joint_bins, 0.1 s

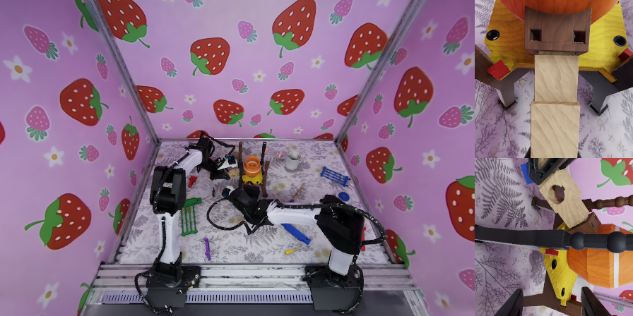R joints 60 105 63 -5 49 -37, 329 10 122, 88 1 -48, 47 -23 85, 49. L joints -11 123 96 -51 40 71, 424 108 89, 3 -67 -75, -100 -4 0, 22. Camera -124 55 882, 64 0 -77, 0 -100 -1

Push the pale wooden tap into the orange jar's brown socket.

128 128 128 128 128 128 135 128 128 128 128 128 128 0
